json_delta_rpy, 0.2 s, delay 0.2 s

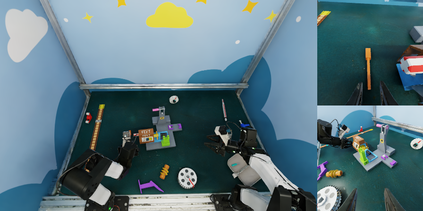R 254 -192 163, 43 84 -33, 86 -49 -12, 44. L 310 225 37, 85 5 -52, 7 -100 3, 27. Camera -112 78 906, 63 -3 -78, -2 -100 2

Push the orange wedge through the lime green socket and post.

{"right": {"position": {"x": -0.2, "y": 0.0, "z": 0.1}, "rotation": {"roll": -0.2, "pitch": 0.1, "yaw": 0.0}}, "left": {"position": {"x": 0.3, "y": -0.1, "z": 0.1}, "rotation": {"roll": -0.1, "pitch": 0.0, "yaw": 0.0}, "grip": 0.31}}
